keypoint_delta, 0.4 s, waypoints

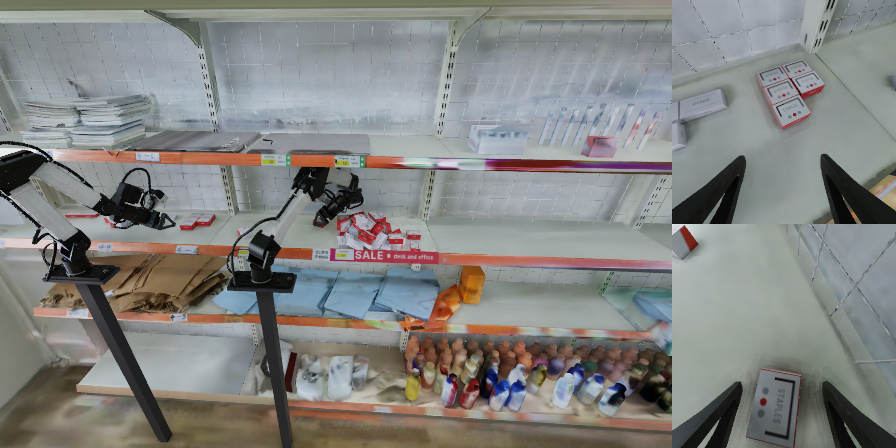R -74 646 1193, -66 72 21, 36 5 93, 82. L -693 603 1091, 39 63 67, 88 -4 -48, 75. Camera 666, 0 49 87, 100 0 0

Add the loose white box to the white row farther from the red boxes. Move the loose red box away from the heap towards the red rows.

R500508500496497492500503500 L551499490506504490502501501
